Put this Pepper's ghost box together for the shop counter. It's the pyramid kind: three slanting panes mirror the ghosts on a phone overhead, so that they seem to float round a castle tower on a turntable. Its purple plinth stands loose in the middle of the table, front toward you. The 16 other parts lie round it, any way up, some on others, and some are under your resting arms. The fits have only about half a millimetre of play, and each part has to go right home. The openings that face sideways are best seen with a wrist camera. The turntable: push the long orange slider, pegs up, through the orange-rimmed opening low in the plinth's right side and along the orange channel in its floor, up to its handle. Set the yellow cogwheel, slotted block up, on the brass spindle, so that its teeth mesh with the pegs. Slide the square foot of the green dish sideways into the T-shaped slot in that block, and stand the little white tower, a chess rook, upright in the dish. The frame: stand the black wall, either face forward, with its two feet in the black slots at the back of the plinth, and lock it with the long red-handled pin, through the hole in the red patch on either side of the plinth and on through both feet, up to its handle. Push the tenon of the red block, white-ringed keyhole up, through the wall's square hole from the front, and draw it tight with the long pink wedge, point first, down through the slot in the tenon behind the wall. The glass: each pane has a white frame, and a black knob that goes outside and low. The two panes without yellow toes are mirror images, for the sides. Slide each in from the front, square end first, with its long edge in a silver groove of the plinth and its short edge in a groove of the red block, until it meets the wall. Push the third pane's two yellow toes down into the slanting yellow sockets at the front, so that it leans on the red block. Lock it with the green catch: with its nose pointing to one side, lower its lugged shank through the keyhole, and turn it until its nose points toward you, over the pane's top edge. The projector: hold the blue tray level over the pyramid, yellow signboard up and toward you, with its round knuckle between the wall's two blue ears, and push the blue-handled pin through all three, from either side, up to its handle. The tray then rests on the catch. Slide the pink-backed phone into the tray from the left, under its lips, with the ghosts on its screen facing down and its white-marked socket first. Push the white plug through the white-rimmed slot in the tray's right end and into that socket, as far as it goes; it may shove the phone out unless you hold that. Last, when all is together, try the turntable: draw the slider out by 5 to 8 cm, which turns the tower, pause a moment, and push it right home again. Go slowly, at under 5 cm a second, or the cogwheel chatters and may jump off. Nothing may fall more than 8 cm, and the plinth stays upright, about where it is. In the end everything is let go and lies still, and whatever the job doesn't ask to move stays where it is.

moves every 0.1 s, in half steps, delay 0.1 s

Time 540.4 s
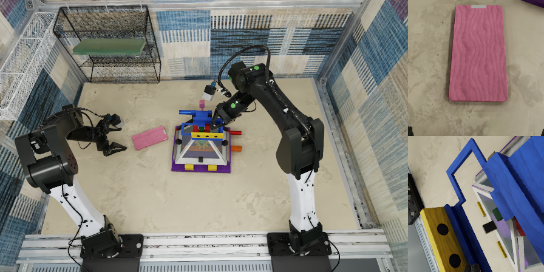C559 R503679367435571474546565561000 L417709376566570528539500408092

R483458535520504524500
R481454535522502524500
R477450534524502524500
R477448534524502524500
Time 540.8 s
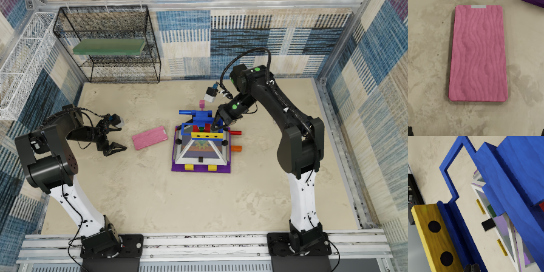C559 R504680367434570473547566558000 L417709375566570528539500408092

R477450534524502522500
R477448534526502522500
R479452532525500520500
R484456529523500516500
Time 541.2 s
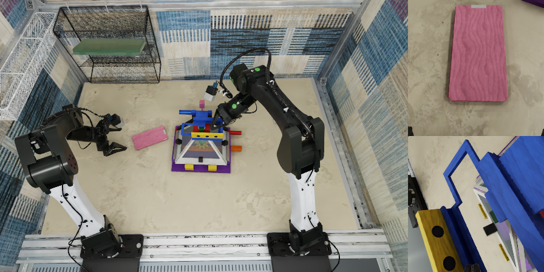C559 R502679368431568474545567559000 L417709375566570528539500408092

R490460521521500512500
R495470514515500507500
R498480506510500505500
R500492502
